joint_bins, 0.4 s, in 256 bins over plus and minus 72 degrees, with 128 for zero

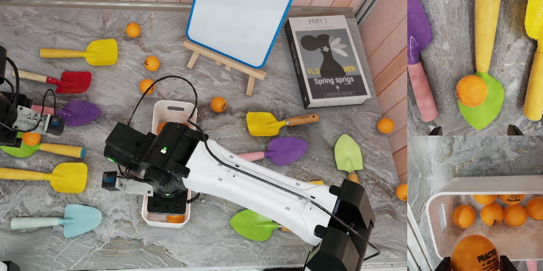R joints 61 105 94 -78 1 -24, 170 -1 139, 1 1 -100, 100 -8 1, 39. L joints 2 98 75 -61 0 100, 329 316 90, 9 0 -100, -99 14 -9, 56. Camera -4 0 856, 38 -10 -92, -4 -100 9

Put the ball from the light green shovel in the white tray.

128 128 127 129 128 128 97 128 128 128 129 128 128 156
